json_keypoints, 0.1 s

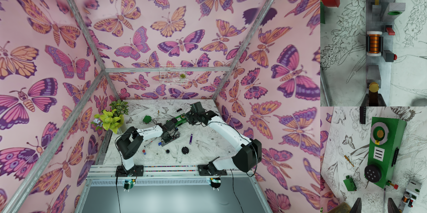R 340 -139 203, 51 26 -82, -65 -50 -57, 33. L 231 15 49, 13 -23 -97, -88 -47 -1, 11. Camera -114 77 889, 65 0 -76, -1 -100 0
{"right": {"points": [278.9, -169.6, 301.5, 357.7, -125.7, 218.0, 323.1, -152.3, 188.1]}, "left": {"points": [216.1, 42.0, 164.8, 218.0, 7.4, 48.9, 244.9, 21.9, 49.0]}}

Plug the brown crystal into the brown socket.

{"right": {"points": [279.1, -169.5, 301.6, 358.2, -125.3, 218.5, 323.0, -152.4, 188.0]}, "left": {"points": [216.0, 42.7, 162.2, 221.2, 11.1, 46.1, 238.8, 20.5, 46.1]}}
